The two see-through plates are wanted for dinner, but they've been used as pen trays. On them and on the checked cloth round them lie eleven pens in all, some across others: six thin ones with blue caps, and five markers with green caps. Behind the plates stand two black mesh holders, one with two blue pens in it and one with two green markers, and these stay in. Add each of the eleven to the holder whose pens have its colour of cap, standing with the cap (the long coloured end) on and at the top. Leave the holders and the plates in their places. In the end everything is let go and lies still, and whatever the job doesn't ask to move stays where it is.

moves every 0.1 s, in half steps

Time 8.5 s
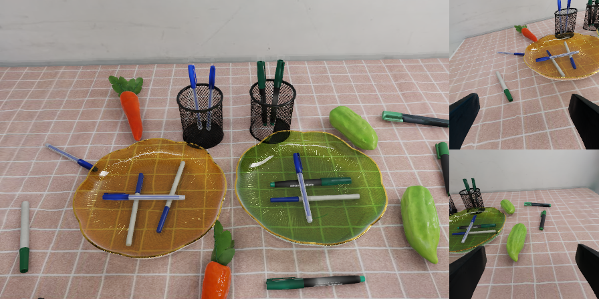C545 R578593300503525597600501497100 L431595292509538592597518484100

R490502502487492493500
R483502503473486485500
R466506507457472476489
R455508510448462467489
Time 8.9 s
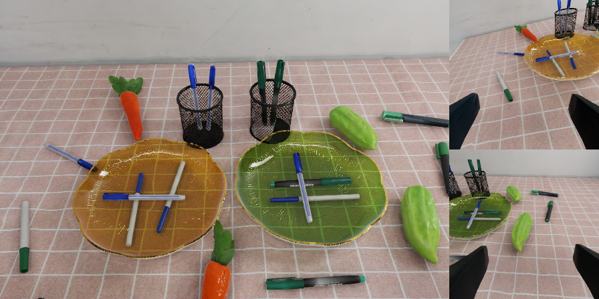C545 R575594300498537593600496504095 L431595292509538592597518484100

R444516513445454462485
R440518514445450462490
R433522516447446460486
R427524516449444460490
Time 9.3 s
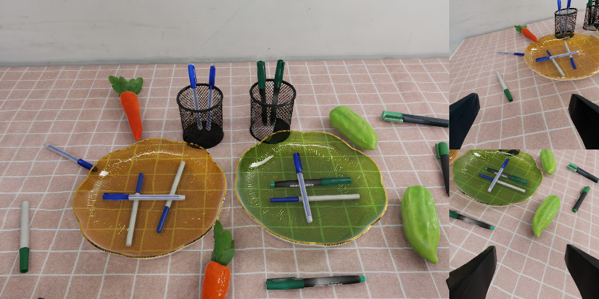C545 R564598302485570570590481539074 L431595292509538592597518484100

R421528516451442462486
R418530516454442462490
R413532519458440460484
R407534519458440460488
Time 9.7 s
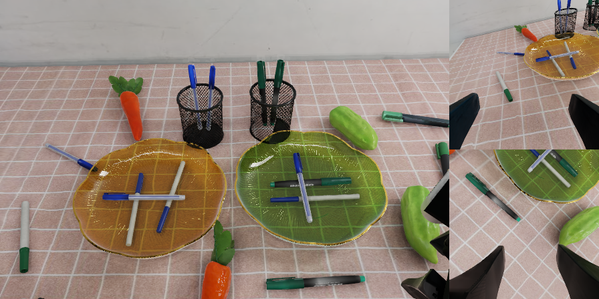C545 R550603305483589543566478572054 L431595292509538592597518484100

R400536521461438460483
R396538523464436460487
R393540523466434460488
R392542524468432461493
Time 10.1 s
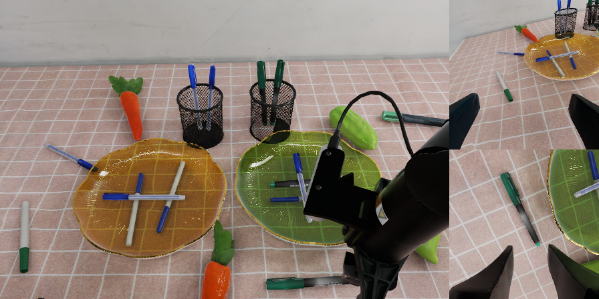C545 R532609310494598518530484594036 L431595292509538592597518484100

R406538518472436465500
R421532513475442471500
R449522507480456478500
R468516502484468482500
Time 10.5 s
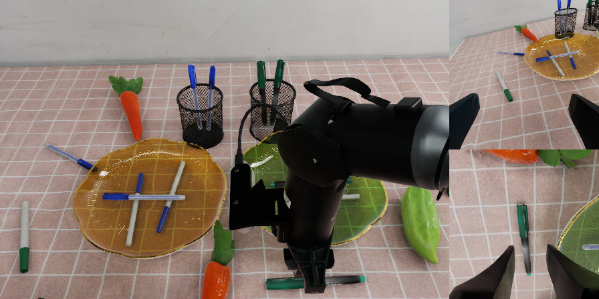C545 R519615314505600506499494600034 L431595292509538592597518484100

R486508498490482490500
R494504494494492494500
R500500494
R500500494
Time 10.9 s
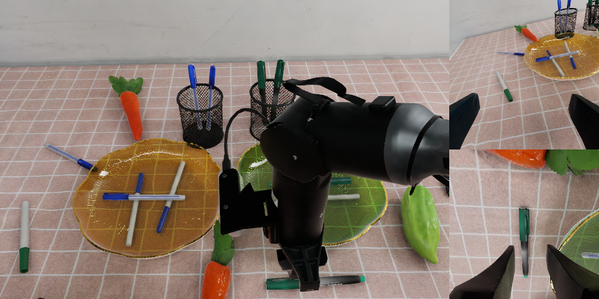C545 R518615314507600504494497600034 L431595292509538592597518484100

R498500496
R498500496
R498502496
hold
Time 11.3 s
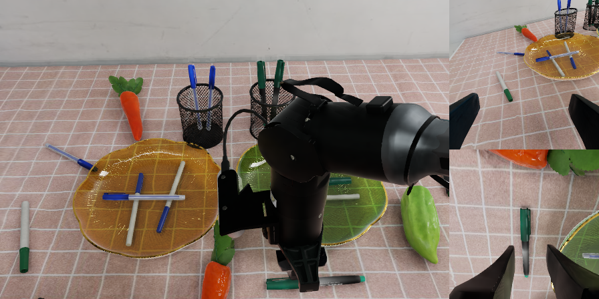C545 R518615314508600503494497600034 L431595292509538592597518484100

hold
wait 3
R497520497
R494536494
R493546493
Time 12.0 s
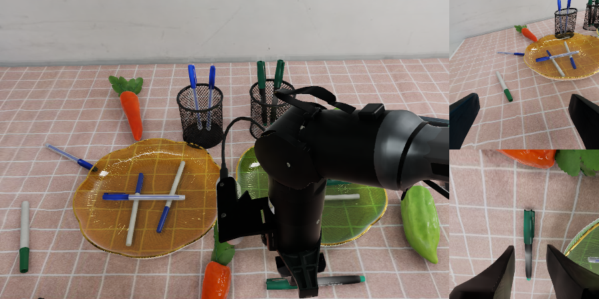C545 R518618312509600502493499600034 L431595292509538592597518484100

R494536497
R496530502
R497528503
R497528503
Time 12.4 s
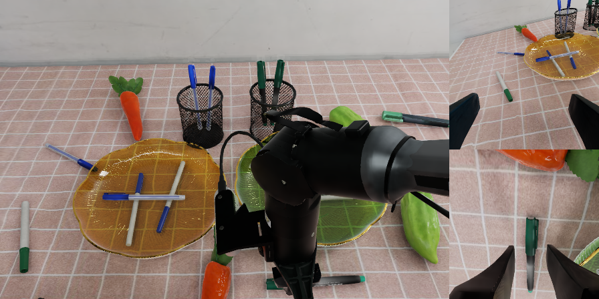C545 R517623312509600501492499600034 L431595292509538592597518484100

R499526501
R499524501
R500518503
R500518503
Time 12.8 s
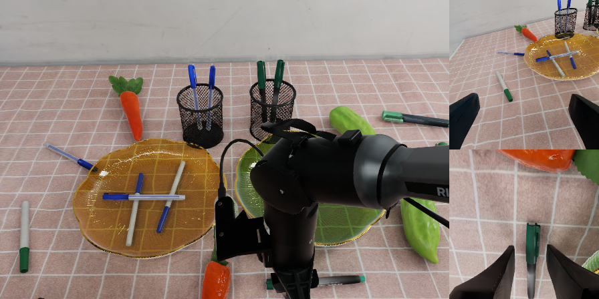C545 R517626312509600501492499600034 L431595292509538592597518484100

R500520503
R500518503
R500512503501502501492
R500506503501502501492
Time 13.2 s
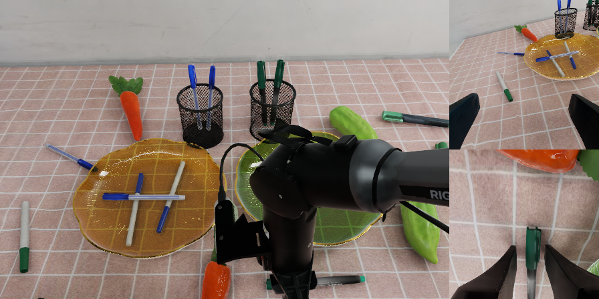C545 R517628312509600501492499600029 L431595292509538592597518484100

R501504501501502501493
R501504501
R500504503
R500504503
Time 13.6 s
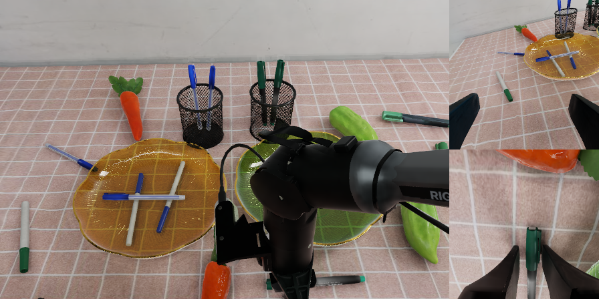C545 R517628312508600502493499600024 L431595292509538592597518484100

hold
hold
R501500501500500500492
R500500500500500500492
